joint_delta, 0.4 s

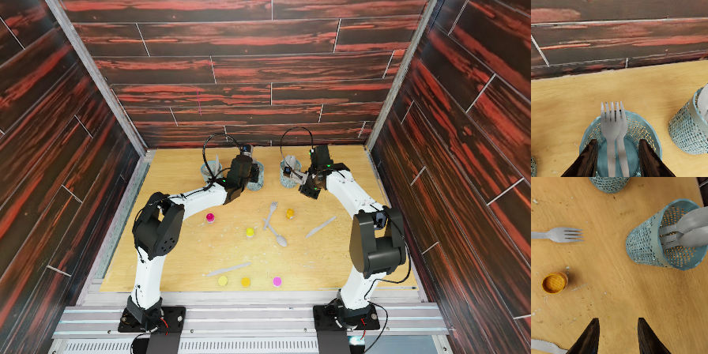R joints 9 100 79 -40 -9 -58, 422 -207 136, 43 22 -87, 86 -39 33, 35. L joints -35 123 89 6 -20 -13, 528 2 145, 87 -21 -44, -21 -98 4, 36. Camera -114 -63 881, 62 1 -78, -1 -100 -1

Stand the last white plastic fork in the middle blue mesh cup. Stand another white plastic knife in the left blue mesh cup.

R489497461402484293501 L448445509322500457499
